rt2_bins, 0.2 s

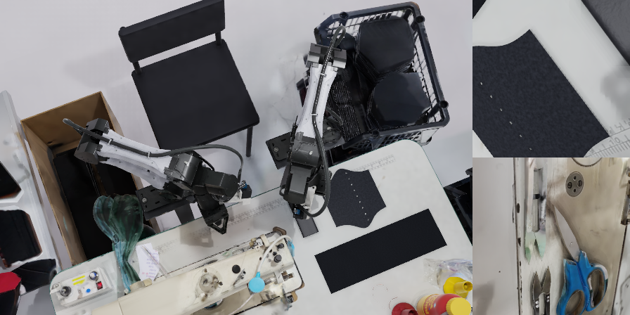R 170 -123 592, 63 7 -77, 78 2 63, 34. L 184 169 593, 34 28 -90, -58 -69 -43, 33. Camera 449 -188 2189, -27 11 -96, 37 93 0

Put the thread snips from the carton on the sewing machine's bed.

1 128 128 128 128 128 128 161 128 128 128 128 128 128 159
